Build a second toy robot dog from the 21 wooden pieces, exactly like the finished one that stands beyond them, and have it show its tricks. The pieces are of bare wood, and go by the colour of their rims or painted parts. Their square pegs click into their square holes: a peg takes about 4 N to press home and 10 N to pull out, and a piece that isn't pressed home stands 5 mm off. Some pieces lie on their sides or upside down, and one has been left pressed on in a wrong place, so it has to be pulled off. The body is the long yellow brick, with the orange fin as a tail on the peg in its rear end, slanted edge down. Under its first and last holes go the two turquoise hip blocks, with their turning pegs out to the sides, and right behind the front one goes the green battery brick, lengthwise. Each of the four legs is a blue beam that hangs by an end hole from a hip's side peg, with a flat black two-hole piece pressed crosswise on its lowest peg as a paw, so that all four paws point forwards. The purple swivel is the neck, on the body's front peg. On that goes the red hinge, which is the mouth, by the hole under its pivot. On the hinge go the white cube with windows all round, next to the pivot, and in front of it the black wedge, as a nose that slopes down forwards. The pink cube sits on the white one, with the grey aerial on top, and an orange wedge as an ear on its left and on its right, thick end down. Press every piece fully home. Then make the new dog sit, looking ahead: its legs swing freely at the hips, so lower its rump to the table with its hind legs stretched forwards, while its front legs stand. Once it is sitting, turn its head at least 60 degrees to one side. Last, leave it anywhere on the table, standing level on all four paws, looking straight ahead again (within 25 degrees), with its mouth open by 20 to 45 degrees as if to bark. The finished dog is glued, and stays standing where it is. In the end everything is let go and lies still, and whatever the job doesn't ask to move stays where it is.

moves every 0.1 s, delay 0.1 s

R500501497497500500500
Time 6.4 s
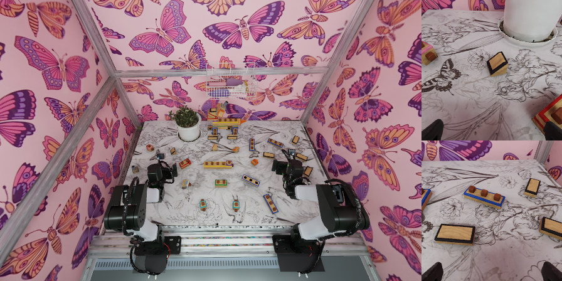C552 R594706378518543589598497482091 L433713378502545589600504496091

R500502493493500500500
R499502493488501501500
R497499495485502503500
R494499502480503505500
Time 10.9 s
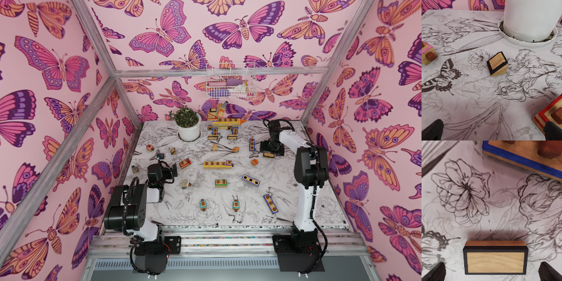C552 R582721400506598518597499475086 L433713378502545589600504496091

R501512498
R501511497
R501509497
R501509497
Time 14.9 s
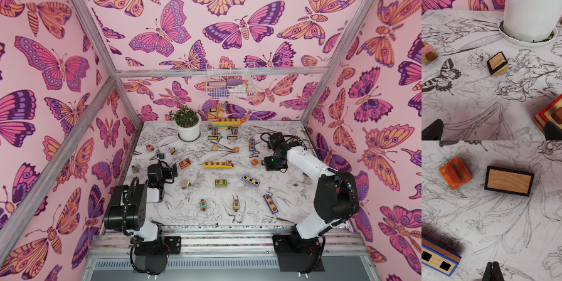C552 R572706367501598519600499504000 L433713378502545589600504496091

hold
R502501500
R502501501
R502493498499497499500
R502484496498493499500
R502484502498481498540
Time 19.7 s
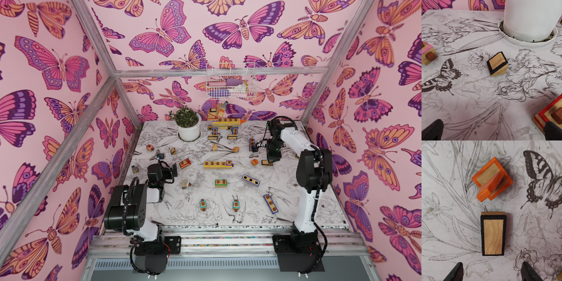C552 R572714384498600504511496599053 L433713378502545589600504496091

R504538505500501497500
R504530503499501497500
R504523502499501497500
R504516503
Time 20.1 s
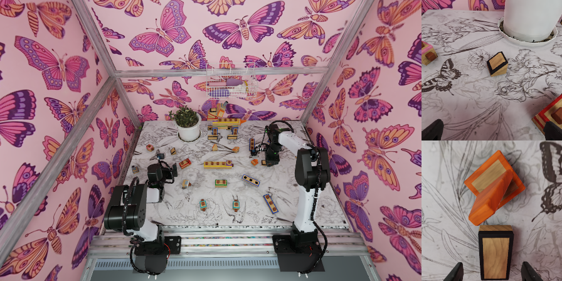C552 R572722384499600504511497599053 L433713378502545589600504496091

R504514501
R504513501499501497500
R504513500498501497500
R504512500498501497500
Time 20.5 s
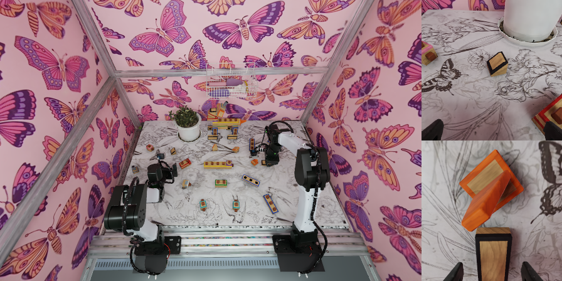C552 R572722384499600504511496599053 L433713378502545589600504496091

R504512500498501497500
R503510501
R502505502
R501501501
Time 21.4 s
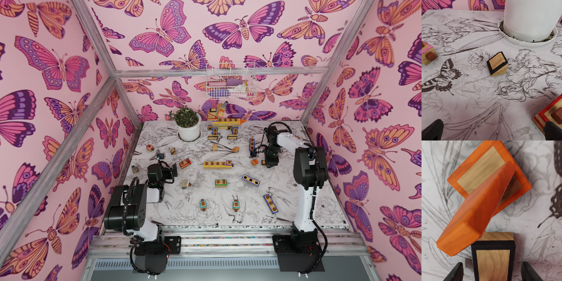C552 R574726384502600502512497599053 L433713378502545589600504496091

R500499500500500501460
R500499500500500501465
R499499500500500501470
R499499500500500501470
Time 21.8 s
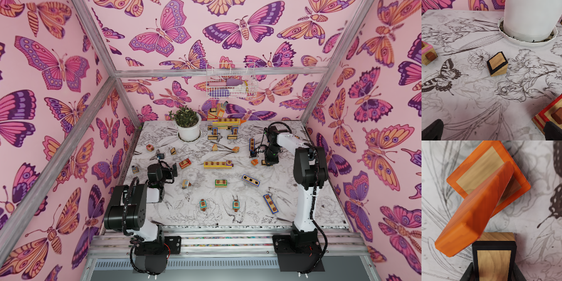C552 R574726384502600502512497599030 L433713378502545589600504496091

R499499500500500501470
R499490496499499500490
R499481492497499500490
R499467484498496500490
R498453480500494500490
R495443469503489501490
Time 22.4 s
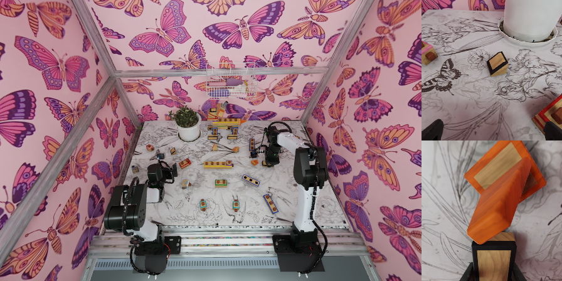C552 R574724382502600499512501599031 L433713378502545589600504496091

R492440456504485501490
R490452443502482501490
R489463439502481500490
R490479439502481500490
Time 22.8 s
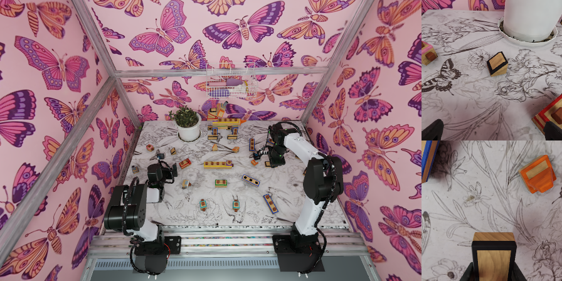C552 R572707369501600505500495600023 L433713378502545589600504496091

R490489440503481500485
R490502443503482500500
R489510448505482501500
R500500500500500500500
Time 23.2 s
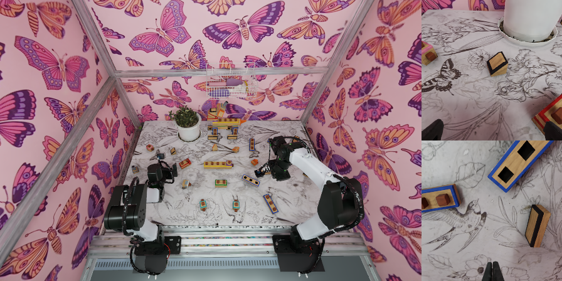C552 R569705347501600505483495598000 L433713378502545589600504496091

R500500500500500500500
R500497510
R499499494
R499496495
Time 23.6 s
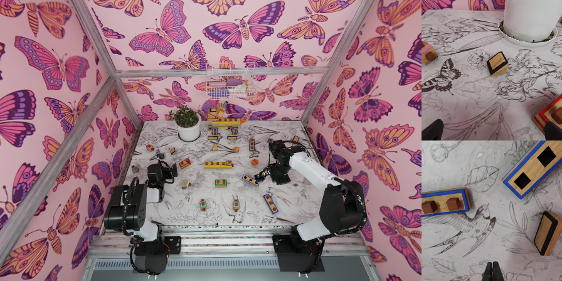C552 R569707345501600504481496598000 L433713378502545589600504496091

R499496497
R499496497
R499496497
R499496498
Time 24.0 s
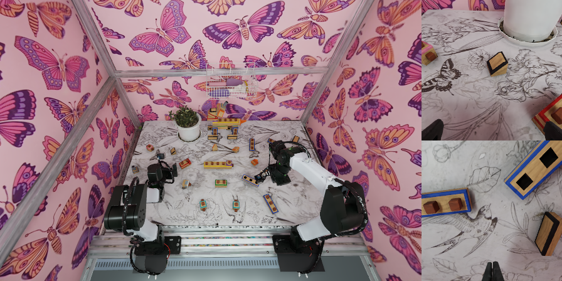C552 R569707345501600505481495598000 L433713378502545589600504496091

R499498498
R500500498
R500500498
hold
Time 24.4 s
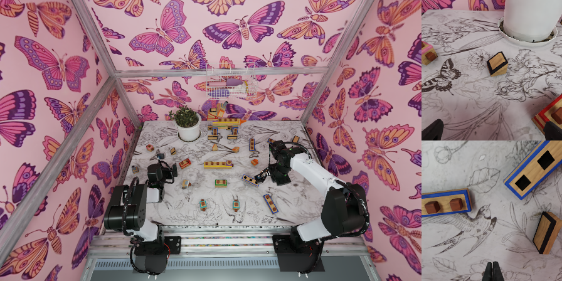C552 R569706345500600506480494598000 L433713378502545589600504496091

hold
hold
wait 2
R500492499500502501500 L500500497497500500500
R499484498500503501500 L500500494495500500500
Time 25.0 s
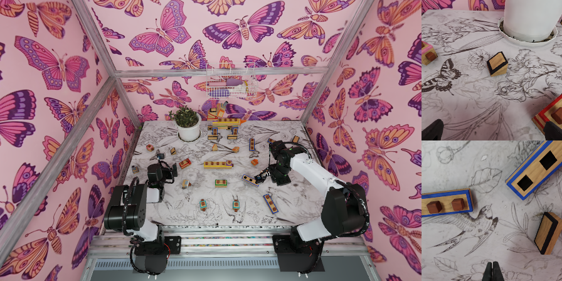C552 R569706344500600505480495598000 L433713378502545589600504496091

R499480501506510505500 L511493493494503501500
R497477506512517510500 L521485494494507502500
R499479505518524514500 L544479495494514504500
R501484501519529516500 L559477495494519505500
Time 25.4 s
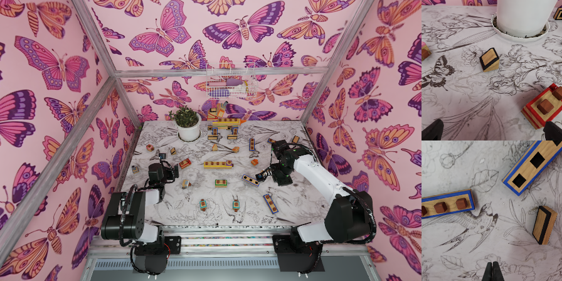C552 R569701343497599511489489599000 L438710376506549587600504491091

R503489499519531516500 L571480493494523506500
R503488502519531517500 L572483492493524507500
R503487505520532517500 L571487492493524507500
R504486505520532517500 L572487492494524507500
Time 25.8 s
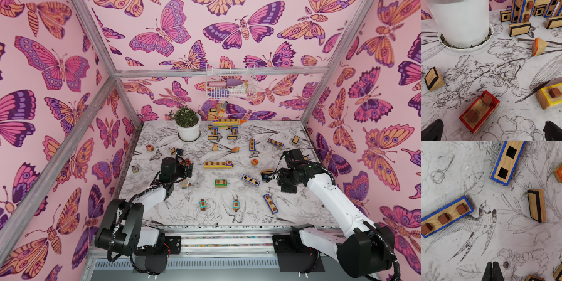C552 R572697338490595530520473594000 L463702375526552581593507465091

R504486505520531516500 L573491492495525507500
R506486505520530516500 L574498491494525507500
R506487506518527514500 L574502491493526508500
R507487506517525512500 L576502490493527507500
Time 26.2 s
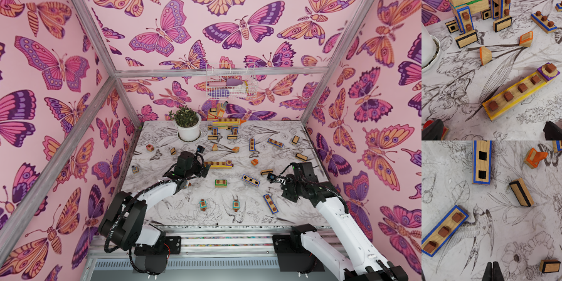C552 R574694335487586549549463579000 L488698373544556570581510442091

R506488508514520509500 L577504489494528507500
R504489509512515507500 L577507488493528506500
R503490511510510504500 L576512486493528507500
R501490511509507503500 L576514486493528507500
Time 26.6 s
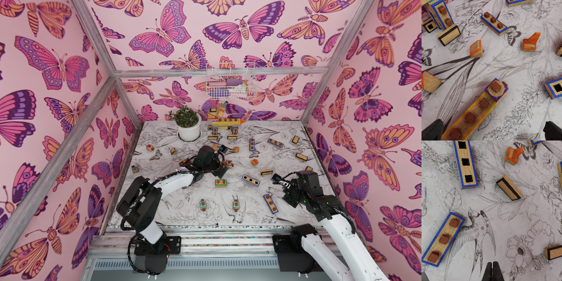C552 R575693332489580559564460566000 L514698371557562553561511421091

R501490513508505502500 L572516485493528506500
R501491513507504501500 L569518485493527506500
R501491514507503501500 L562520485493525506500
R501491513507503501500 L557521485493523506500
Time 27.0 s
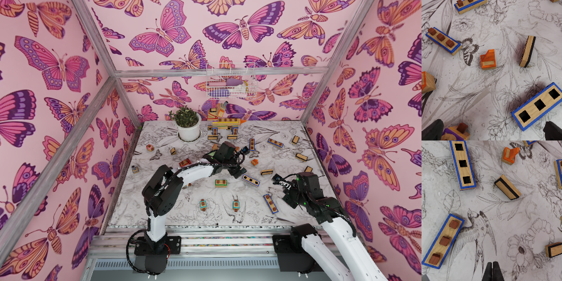C552 R575692332490579561566460563000 L539702369566567534538510408091

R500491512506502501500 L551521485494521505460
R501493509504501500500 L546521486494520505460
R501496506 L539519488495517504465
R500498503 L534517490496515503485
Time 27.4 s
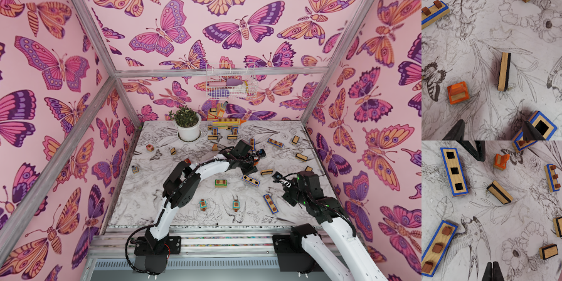C552 R575690335490576565568458560000 L557707368568570520520508402049

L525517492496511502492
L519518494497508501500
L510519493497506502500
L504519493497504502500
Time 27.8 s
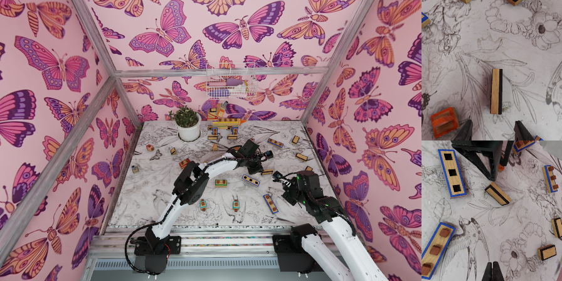C552 R575690335490575565568457560000 L565710368569571513512507401038

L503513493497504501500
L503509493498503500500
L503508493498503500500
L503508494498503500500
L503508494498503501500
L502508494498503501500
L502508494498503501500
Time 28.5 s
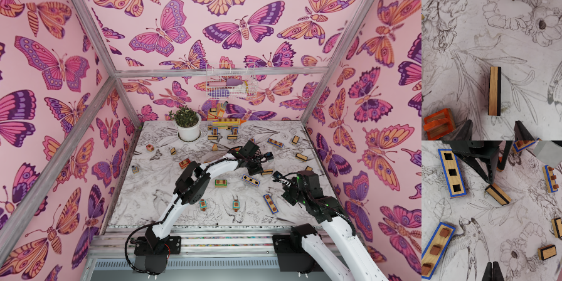C552 R575690335490575565568457560000 L565712367569572512511507401038

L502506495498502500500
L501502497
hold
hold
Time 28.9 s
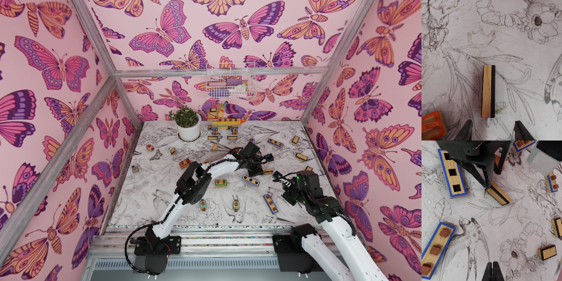C552 R575690335490575565568457560000 L566715366569572509508505400038

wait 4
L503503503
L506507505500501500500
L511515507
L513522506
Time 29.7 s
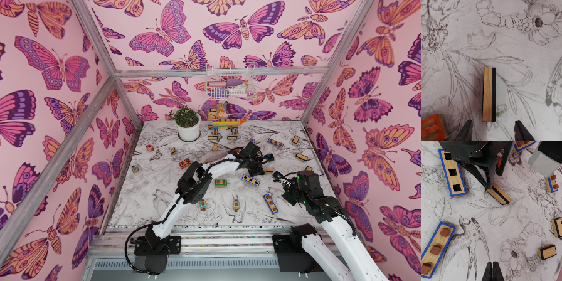C552 R575690335491575565568457560000 L567715366569572509508505400038

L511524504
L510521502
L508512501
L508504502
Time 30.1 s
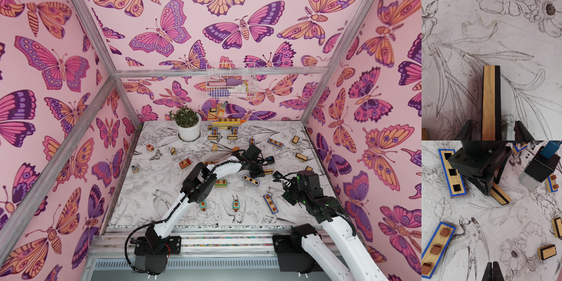C552 R575690335491575565568457560000 L570724367567574507507503400038

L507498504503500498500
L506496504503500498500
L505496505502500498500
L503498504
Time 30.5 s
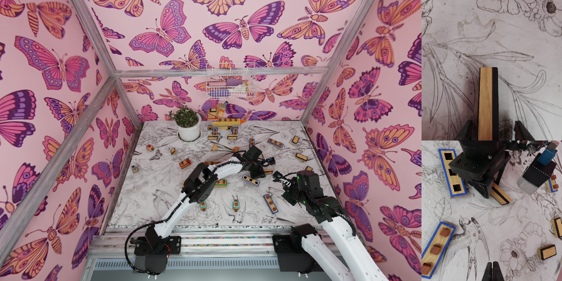C552 R575690335491575565568457560000 L571725367568573507506503400038

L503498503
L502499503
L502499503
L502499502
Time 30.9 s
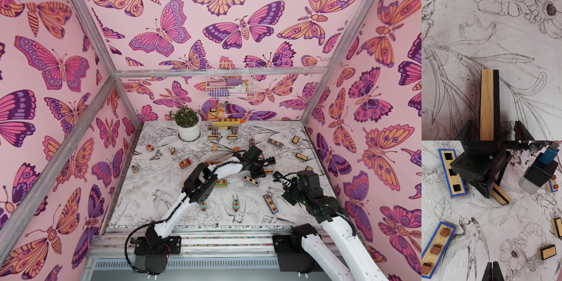C552 R575690335491575565568457560000 L571725367568573507506504400038

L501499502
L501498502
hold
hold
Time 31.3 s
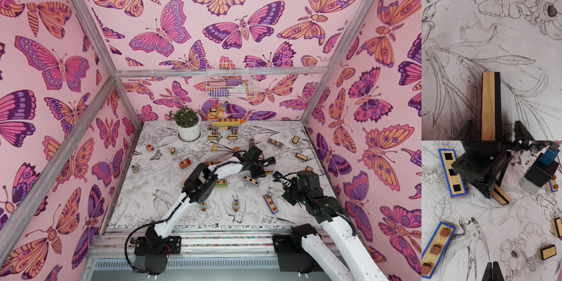C552 R575690335491575565568457560000 L572724367569572508506504400038

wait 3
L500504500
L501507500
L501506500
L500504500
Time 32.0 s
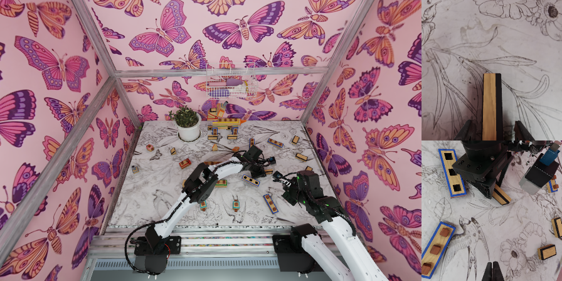C552 R575690335491575565568457560000 L572725368569572508506505400038

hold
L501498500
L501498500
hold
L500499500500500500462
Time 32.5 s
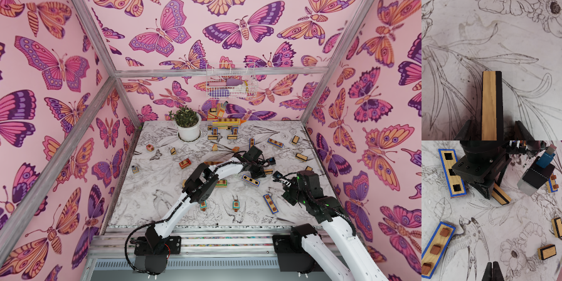C552 R575690335491575565568457560000 L572726368569572507506504400038

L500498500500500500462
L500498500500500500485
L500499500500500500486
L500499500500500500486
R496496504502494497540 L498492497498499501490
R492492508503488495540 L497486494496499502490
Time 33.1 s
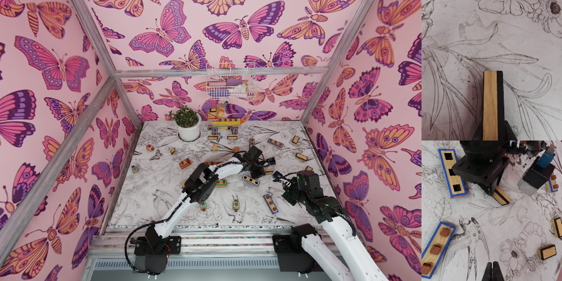C552 R575690335491575565567457560007 L572726368569572507506504400015

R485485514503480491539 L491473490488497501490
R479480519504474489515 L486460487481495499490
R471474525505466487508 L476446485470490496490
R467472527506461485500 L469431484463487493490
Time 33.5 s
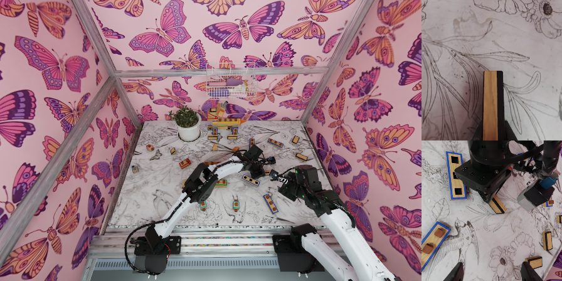C552 R572686339487576564551450570053 L570724365567575501508494401015

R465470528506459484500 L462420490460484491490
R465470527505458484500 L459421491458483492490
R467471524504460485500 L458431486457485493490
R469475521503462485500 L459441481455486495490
